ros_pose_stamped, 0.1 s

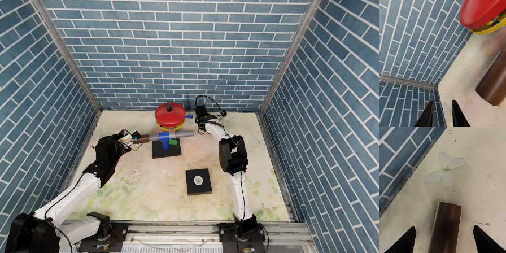R 564 -229 77, 55 -48 -68, -79 -56 -25, 73. L 378 246 231, 96 -1 -27, -23 -51 -83, 22. Camera -108 -59 899, 63 -1 -78, 0 -100 2
right_pose: {position: {x: 0.5639, y: -0.2293, z: 0.0773}, orientation: {x: 0.790, y: -0.466, z: 0.391, w: 0.071}}
right_gripper: {position: 0.0729}
left_pose: {position: {x: 0.3781, y: 0.2456, z: 0.2305}, orientation: {x: -0.690, y: 0.397, z: -0.526, w: 0.299}}
left_gripper: {position: 0.0223}

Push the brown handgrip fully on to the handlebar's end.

right_pose: {position: {x: 0.5614, y: -0.2292, z: 0.0578}, orientation: {x: 0.791, y: -0.463, z: 0.387, w: 0.099}}
right_gripper: {position: 0.0718}
left_gripper: {position: 0.0230}
